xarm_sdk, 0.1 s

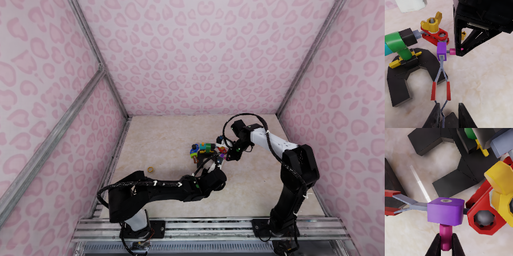R 317 -126 94, -5 36 -93, 85 -47 -22, 12. L 230 -50 118, 71 -41 -57, -50 -86 0, 22. Camera -133 67 872, 66 0 -75, -1 -100 -1
right.set_servo_cartesian([316.9, -125.8, 93.9, -166.7, -16.4, 57.3])
right.set_gripper_position(111)
left.set_servo_cartesian([230.4, -49.8, 117.8, -179.6, -55.6, -30.5])
left.set_gripper_position(202)

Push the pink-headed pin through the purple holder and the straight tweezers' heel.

right.set_servo_cartesian([320.9, -116.0, 96.8, -166.7, -18.2, 57.1])
right.set_gripper_position(0)
left.set_servo_cartesian([230.4, -49.8, 117.7, -179.6, -55.5, -30.5])
